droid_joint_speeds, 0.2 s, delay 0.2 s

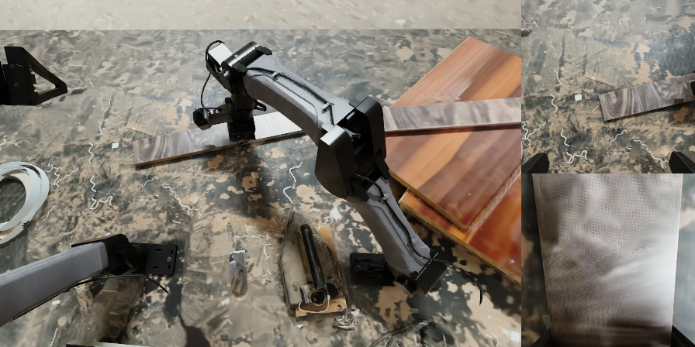R joints 45 150 139 -72 -12 -58, 351 87 15, -7 24 -97, 97 23 -2, 76. L joints 13 75 99 -85 7 10, 266 359 307, 48 0 -88, 2 -100 1, 92. Camera 61 -12 566, 29 4 -96, 4 -100 -3

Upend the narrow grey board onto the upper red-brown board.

[0.15, -0.97, -1.53, 1.25, 0.46, 0.13, 0.63, 0.00, 0.00, 0.00, 0.00, 0.00, 0.00, 0.00]
